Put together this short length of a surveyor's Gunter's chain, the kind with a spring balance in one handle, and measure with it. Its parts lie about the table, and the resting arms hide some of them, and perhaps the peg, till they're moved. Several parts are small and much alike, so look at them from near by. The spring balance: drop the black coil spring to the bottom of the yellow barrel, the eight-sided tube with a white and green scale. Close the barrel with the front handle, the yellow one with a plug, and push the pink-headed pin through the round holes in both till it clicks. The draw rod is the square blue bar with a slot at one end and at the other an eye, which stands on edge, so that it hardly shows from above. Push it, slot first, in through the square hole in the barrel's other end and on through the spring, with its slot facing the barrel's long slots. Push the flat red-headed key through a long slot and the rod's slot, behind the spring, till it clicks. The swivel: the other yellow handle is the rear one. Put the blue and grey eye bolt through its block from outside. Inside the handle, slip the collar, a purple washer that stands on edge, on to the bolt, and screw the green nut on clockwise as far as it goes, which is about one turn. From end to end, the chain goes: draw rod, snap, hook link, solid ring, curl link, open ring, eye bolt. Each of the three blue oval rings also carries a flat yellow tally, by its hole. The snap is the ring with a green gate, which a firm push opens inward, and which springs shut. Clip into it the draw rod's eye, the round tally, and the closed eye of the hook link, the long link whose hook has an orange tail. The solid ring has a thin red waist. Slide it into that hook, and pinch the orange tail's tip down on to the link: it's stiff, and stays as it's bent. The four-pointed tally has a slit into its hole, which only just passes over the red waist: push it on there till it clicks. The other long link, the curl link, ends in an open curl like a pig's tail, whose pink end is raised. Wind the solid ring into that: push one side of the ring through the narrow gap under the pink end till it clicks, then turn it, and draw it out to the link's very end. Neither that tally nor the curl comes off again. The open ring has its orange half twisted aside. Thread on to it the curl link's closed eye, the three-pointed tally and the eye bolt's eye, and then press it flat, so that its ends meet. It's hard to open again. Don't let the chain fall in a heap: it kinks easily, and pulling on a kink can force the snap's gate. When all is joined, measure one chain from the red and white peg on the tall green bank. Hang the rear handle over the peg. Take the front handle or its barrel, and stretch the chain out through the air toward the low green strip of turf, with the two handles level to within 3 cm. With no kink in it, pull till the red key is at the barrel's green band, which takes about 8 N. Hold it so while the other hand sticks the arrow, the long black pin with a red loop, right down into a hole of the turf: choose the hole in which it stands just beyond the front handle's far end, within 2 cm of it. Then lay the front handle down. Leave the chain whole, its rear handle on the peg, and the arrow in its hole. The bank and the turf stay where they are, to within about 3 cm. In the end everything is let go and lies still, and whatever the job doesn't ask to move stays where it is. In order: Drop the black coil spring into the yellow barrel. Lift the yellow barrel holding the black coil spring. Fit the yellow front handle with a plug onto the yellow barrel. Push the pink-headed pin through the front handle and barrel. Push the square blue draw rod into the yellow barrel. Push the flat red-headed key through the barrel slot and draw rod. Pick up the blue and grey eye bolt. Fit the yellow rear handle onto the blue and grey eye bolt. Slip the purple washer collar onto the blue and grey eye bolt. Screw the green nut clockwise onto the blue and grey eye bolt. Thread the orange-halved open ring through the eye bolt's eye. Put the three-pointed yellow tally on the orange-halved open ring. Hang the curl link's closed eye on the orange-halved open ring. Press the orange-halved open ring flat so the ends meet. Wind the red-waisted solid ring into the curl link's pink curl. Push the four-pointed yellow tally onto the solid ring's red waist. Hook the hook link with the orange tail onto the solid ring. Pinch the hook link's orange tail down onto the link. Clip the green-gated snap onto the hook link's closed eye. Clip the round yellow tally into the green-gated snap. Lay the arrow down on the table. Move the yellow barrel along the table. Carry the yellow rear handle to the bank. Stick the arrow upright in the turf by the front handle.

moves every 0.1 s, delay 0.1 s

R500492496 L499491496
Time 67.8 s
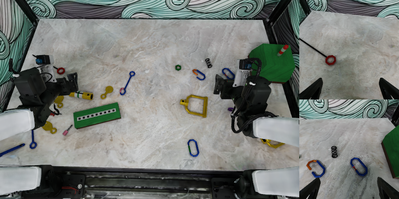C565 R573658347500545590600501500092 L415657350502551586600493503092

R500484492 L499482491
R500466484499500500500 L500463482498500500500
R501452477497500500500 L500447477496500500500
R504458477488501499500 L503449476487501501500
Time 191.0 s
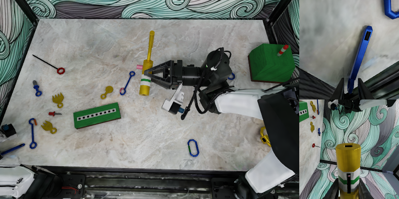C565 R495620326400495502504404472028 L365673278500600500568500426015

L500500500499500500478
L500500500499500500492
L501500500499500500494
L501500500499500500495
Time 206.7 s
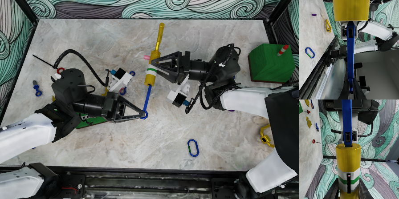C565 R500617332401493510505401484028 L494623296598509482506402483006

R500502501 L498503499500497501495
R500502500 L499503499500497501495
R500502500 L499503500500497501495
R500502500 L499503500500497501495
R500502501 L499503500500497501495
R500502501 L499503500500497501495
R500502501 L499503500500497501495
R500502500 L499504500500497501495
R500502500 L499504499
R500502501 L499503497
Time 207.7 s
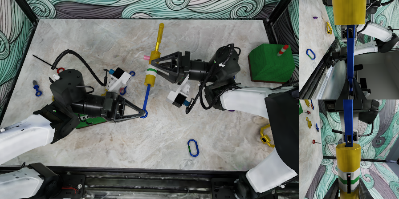C565 R500617331401493509505401484028 L494623298599509486507402482006

R501502503 L499503495
R502502505 L499503494
R502502505 L499503494
R502502505 L499501499497503500495
R502502505 L498499504496504499495
R502502504 L499499509496505499495
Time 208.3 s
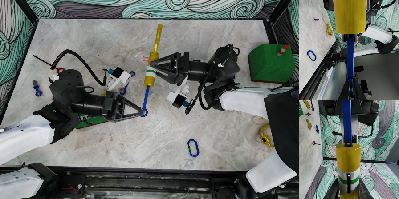C565 R499617331401493509505401484028 L494622298599509487507402482006

R502502504 L500498514496504499495
R502502502 L501497514496504499495
R501502501 L501498513497504500495
R501502501 L502498513497504500495
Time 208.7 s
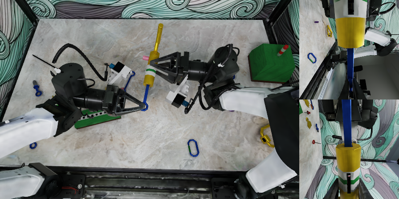C565 R499617332401493510505401484028 L495621304599508487506402483006

R501502501 L502499513497504500495
R501502500 L501500511497504500495
R501502500 L501500509497504500495
R501502500 L501500507497504500495
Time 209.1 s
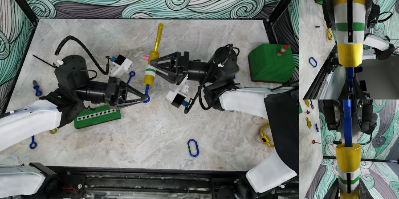C565 R499617332401493510505401484028 L496621308599508488506402483006

R502502500 L501501506497505500495
R501502500 L501501506497505500495
R501502501 L501501506497505500495
R501502501 L500501503497505500495
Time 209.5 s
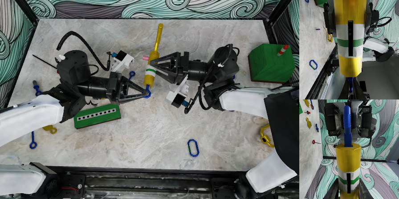C565 R499617332401493510505401484028 L497620312599508488506402483006

R502502501 L500502500498505500495
R501502501 L499502498498505500495
R501502501 L499502497498505500495
R501502501 L499502497497505500495
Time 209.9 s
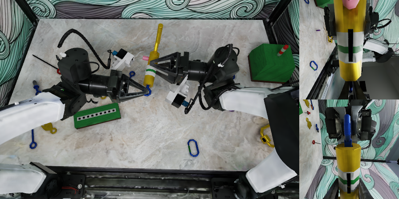C565 R499617332401493510505401484028 L497620312599508488506402483006

R501502501 L499502497497505500495
R501501501 L499502497497505500495
L499502497497505500495
L499502497497505500495
L499502497497505500495
L499502497498504500495
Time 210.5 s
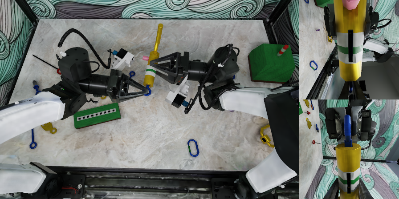C565 R499617332401493510505401484028 L497620313599508486506402484006

L499502497498503500495
L500502496
L500502497
L500502497
L500502497
L499501497
L500501497
L500501495500501502495
L500500492502500503495
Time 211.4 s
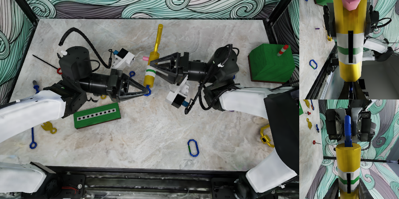C565 R499617332401493510505401485028 L496620312599508485506401484006

L500500493501500503495
L500499493
L501498494
R501499501 L501498494
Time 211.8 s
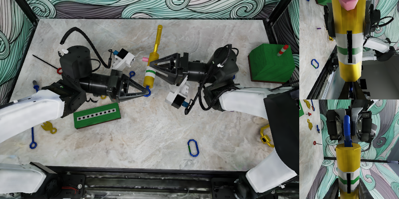C565 R499617331401494509505401485028 L496621312598510485508402483006

L501498494
L501498494
R501499501 L501498494
R501499501 L501498494
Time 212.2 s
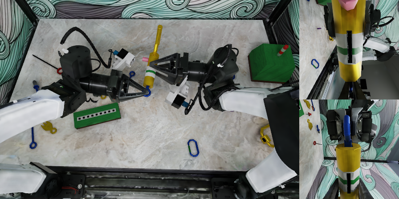C565 R499617331401494509505401485028 L496621312598511485508402483006

L500498495
L500499496
L500499497
L500499497
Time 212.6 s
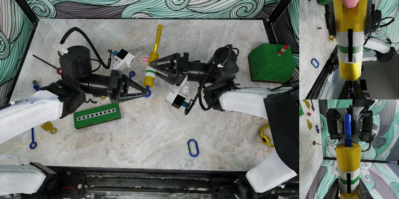C565 R499617331401493509505401484028 L496620312598511486509402484006

L500500497
L500500497
L500500497
L500500497
L500499497
L500500497
L500500498
L500500498
L499500498501501499515
L499500498501501499515
L500500498501501499512
R497500498 L500501497
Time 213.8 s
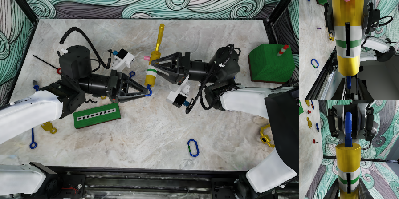C565 R501617332401493511505401484028 L496620311598511486508402482019

R496500497 L500502497
R496500498 L500503498
R497500498 L490502500
R497500498 L480501502500500500500
R497500498 L469506507505496503500
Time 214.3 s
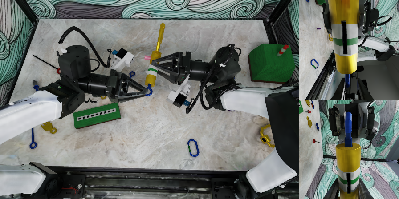C565 R501617332401493511505401484028 L494619312599511487508402481019

R497500498 L463511510509493505500
R497500498 L466519510513491508500
R497500498 L470524511514491510500
R498500498 L473528511515491512500
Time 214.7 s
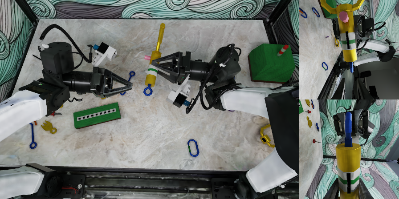C565 R501617332401493511505401484028 L483620318599517501516407466019

R498500498 L473531513516490514500
R498500499 L471531513516490516500
R498500498 L470531512516490518500
R498500499 L468532511516491520500
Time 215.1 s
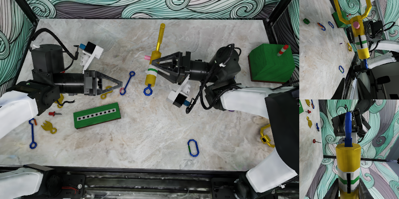C565 R501617332401493511505401484028 L475625322596526513529417453019

R498500499 L467532511515493521500
R498500498 L465533510514494522500
R498500499 L465532509514496523500
R498500499 L464529508514498524500
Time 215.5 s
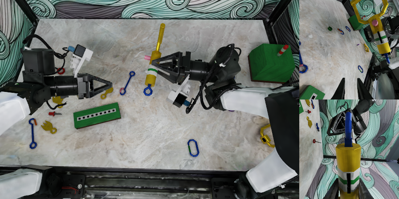C565 R501617332401493511505401484028 L464634326586542527550435442019

R498500498 L464526507514499525500
R498500498 L462524506513501525500
R498500499 L462524505511502526500
R498500499 L461524503510504526500
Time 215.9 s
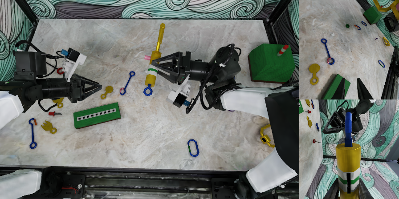C565 R501617332401493511505401484028 L454639328576555535562455435019

R498500498 L461525501508505527500
R498500498 L461526498505507527500
R498500498 L460527497503508527500
R498500498 L460528495501510527500
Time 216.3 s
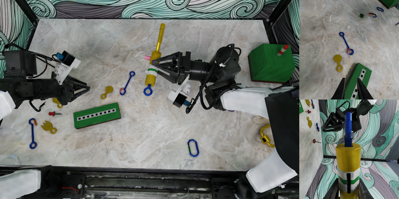C565 R501617332401493511505401484028 L441644330560569540567483428019

R498500499 L460529493499512526500
R498500499 L461528490497514526500
R498500499 L461527489496515525500
L461526486495516524500
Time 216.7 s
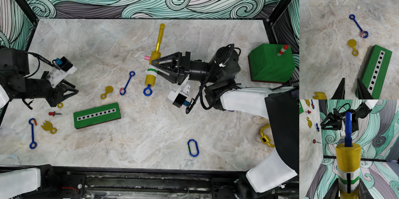C565 R500617332401493510505401484028 L430649330547580537561500421019

L462525484493517523500
L463524483491518521500
L464523482490519520500
L464522480488520519500
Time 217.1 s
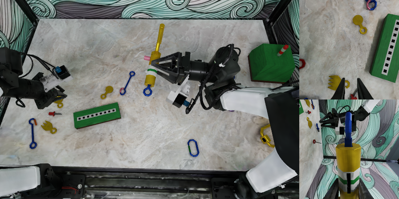C565 R500617332401493510505401484028 L418654328533589530546512412019

L466521478487520517500
L477517481488515512500
L480516480488515509500
L482514480487514507500
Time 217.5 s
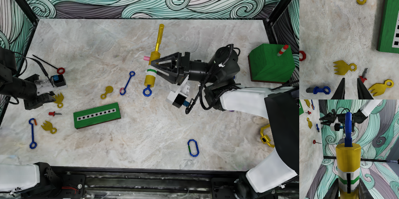C565 R500617332401493510505401485028 L410657326522595521529515405019

L481514481487513507500
L487512483488509504500
L491511483489509503500
L492510483489507502500
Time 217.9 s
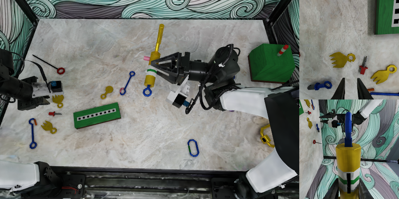C565 R500617332401493510505401485028 L404659324517597515517512402019

L492510484489507501500
L492510484488506501500
L493510484488506501500
L494510484489506501500
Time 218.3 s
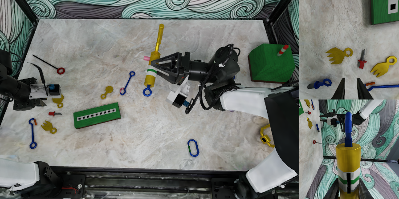C565 R500617332401493510505401485028 L401660323513599510508509401019

L495509483489505500500
L497509485490502499500
L500508486491501498500
L502508488491500497500
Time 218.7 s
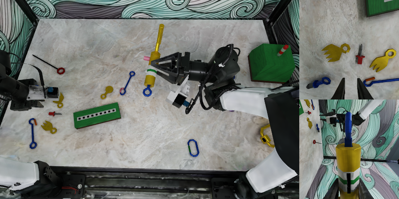C565 R500617332401493510505401485028 L399660322511599508504508400019

L502507488491499497500
L502507488491499497500
L502507488492498497500
L503507488492498497500
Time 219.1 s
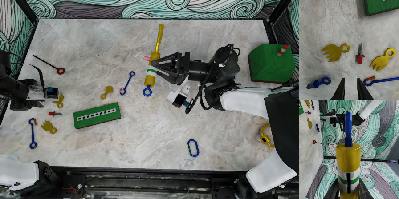C565 R500617332401493510505401485028 L399660322511599508504508400019

L503508488492498497500
L503507488492498497500
L503507488492498497500
L503508488492498497500
L503508488492498497500
L503507488492498497500
L503508488492498497500
L503508488492498497500
L503508488492498497500
L503507488492498497500
L503508488492498497500
L503507489492498497500
L502506490493498498500
L502505490493498498500
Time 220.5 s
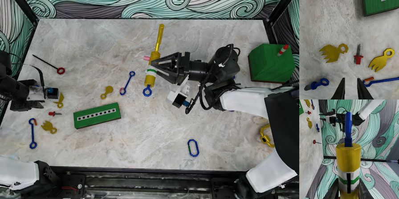C565 R500617332401493510505401485028 L399661321512599506504505400019

L502504491494498498500
L502504491494499498500
L502504492494499498500
L502504492495498498500
L502504492495498498500
L502504492495498498500
L502504492495498498500
L502504492495498498500
L502504492495498498500
L502504493495499498500
L501504495496499498500
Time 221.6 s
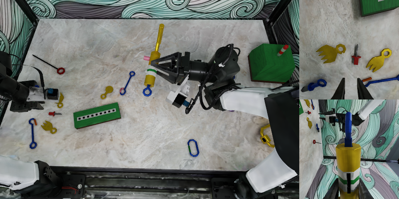C565 R500617332401493510505401485028 L400662320513599503504502400019

L501502497
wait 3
L503508498499502499500
L505517497500504499500
L505516497500504499500
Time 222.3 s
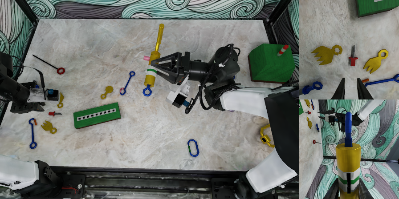C565 R500617332401493510505401485028 L400663319514599501505500400019

L506520496500505499500
L505519499501505499500
L505521499501506499500
L505516499501505499500
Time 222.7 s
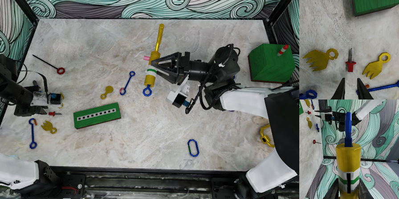C565 R500617332401493510505401485028 L400669317514599499502499400019

L504513501501504499500
L504512501502503500500
L504514500
L505515499
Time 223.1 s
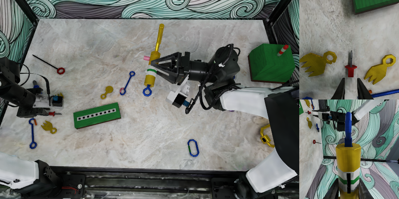C565 R500617332401493510505401485028 L400671317514599500501500400019

L504514500
L504513501
L504510500
L505508499
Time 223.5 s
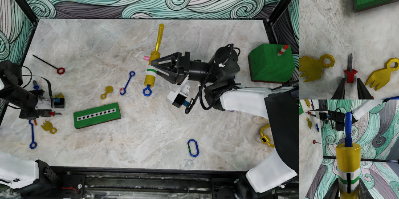C565 R500617332401493510505401485028 L400674318514599500501500400019

L505506499
L505505498
L505505498
L505505498
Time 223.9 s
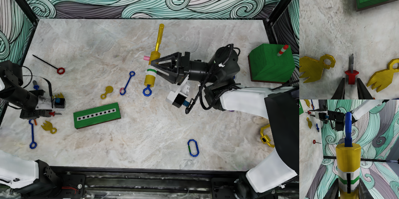C565 R500617332401493510505401485028 L400674318514599501501501400019

L505505498
L505505498
L505505497
L505505497
L505504498
L504503499
L504503499
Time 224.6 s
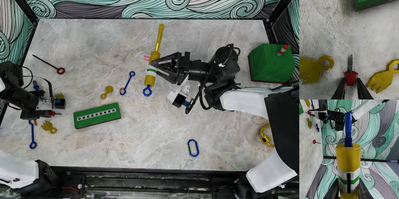C565 R500617332401493510505401485028 L401675318514599501501501400019

L504503499
L504503499
L504503499
L504502499
L503502499
L502501500
L502501500
L502501500
L502501500
L502501500
L502501500
L502501500
L502501499
L502501500
L502501500
L502501500500500499480
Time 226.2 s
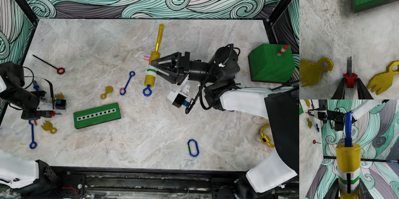C565 R500617332401493510505401485028 L401675317514599500500500400019

L502501500500500499480
L502501497499500499491
L501501497498500499491
L501501497498500499491
L502495497
L502490497498499499491
L506486498498491499491
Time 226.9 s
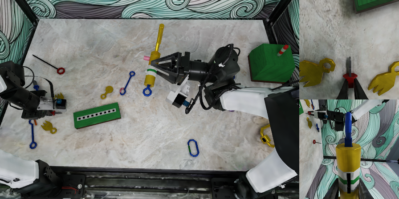C565 R500617332401493510505401485028 L402675318514599500498501400009

L508483502499484500491
L510483506500476501491
L511484509502472502492
L511486509502469502492
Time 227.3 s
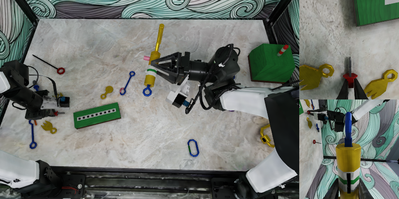C565 R500617332401493510505401485028 L406673318514599499512498401009

L511489508502467502491
L510491507502466502491
L509491508503466502491
L508491509503466502492
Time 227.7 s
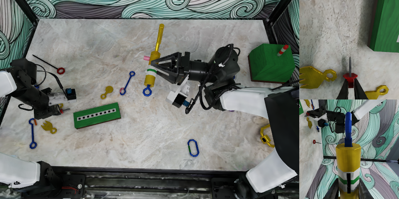C565 R500617332401493510505401485028 L411673318513599501538496408009

L507491510504467502491
L502491510504474502492
L498494509504480502492
L495497509504485503492
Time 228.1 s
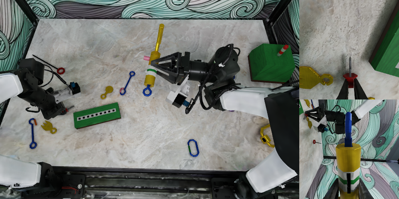C565 R500617332401493510505401485028 L415673319513599504559496419009

L495500507504489503492
L496502507504491503492
L495503507504492503492
L495502508504492503492
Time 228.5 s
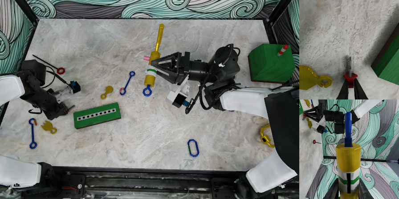C565 R500617332401493510505401485028 L415675319512599505565496424009

L495500508503494503492
L495499506502495503492
L495499506503496503491
L495499506503497502491
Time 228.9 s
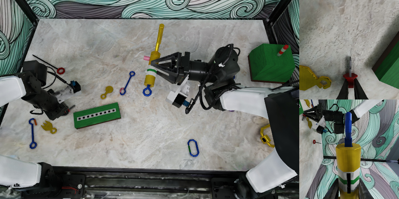C565 R500617332401493510505401485028 L416675319512599506567496426009

L494499506503497502491
L495499506503498502492
L495499506503498502491
L495499506503498502491
L495499506503498502491
L495499506503498502491
L495499506503498502491
L495499506503497502491
L495499506503497502491
L497500503501498501516
L498500500500499500516
L498498500505499497514
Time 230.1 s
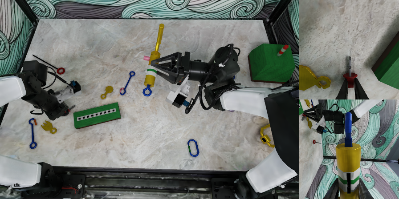C565 R500617332401493510505401485028 L416675318513599504567494426023

L494497503512498496500
L495496503516498492500
L495495504517499489500
L494494504516499488500
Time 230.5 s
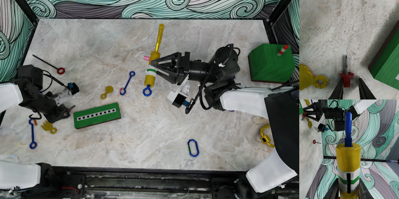C565 R500617332401493510505401485028 L416675318521597516567498426024

L494493504516500487500
L494494504516500488500
L494494504517500488500
L495494503517500488500
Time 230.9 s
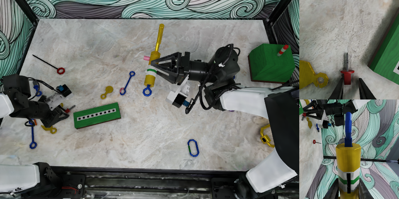C565 R500617332401493510505401485028 L416674318537588530568497427024

L494494503517500488500
L494494503517500488500
L494494503517500488500
L496495503517501487500
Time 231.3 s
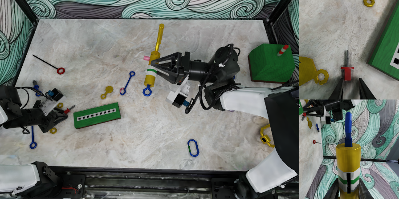C565 R500617332401493510505401485028 L415674317549577542568496427024

L497495503517501487500
L496495502517501487500
L496496502518501488500
L496496503514501492500
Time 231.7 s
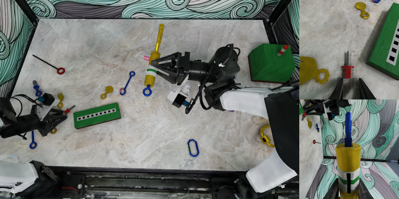C565 R500617332401493510505401485028 L415674317560561552568496427024

L496496503509500497500
L496496503505500501500
L496496502503499501500
L496496502503499501500
